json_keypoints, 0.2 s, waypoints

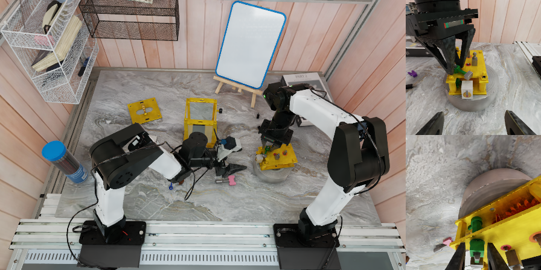R 278 -203 100, -11 8 -99, -45 -89 -2, 21. L 226 -102 109, 13 -97 -21, -99 -14 2, 65. Camera -151 41 839, 54 -2 -84, 1 -100 2
{"right": {"points": [291.7, -212.0, 219.3, 287.3, -184.6, 100.8, 268.8, -221.0, 100.0]}, "left": {"points": [210.0, 14.2, 133.6, 183.6, -108.0, 109.6, 267.7, -96.4, 108.1]}}

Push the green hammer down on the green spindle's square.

{"right": {"points": [289.3, -217.3, 257.2, 288.1, -182.1, 140.7, 271.3, -219.4, 136.8]}, "left": {"points": [182.4, 78.6, 147.7, 179.9, -43.4, 109.0, 262.2, -9.6, 100.3]}}
